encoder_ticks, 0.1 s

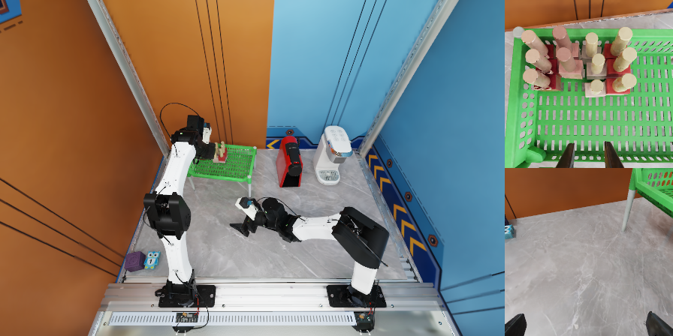R joints 53 107 53 34 -15 -5, 268 131 122, 33 88 -34, 94 -35 0, 94. L joints -4 116 122 -62 2 3, 508 266 230, 54 -7 -84, -14 -99 0, 24. Camera -124 66 892, 64 0 -77, 0 -100 -1
2655,3263,2650,2440,1873,1992,94,2002,3368,3431,1345,2075,2085,24

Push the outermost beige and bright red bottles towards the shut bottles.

2655,3263,2650,2440,1873,1992,95,1989,3373,3382,1394,2069,2074,23
